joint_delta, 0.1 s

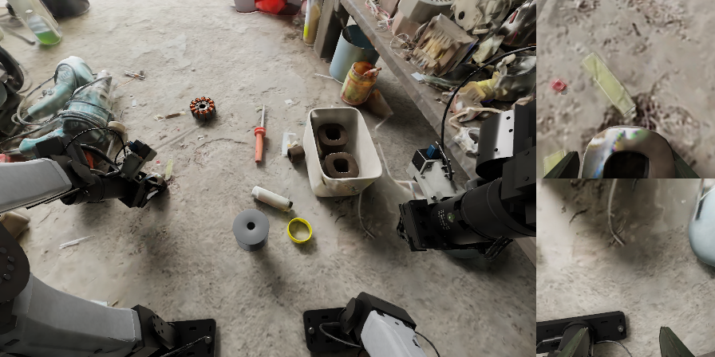R joints -26 59 65 -85 4 -24, 143 -274 193, 13 -14 -98, -5 -99 14, 52. L joints 28 104 54 -22 34 61, 355 273 24, 48 -38 -79, -61 -79 0, 61. Camera 58 -2 550, 49 -6 -87, -7 -100 3

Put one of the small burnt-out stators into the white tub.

R500500500500500500501 L501500502498501506459
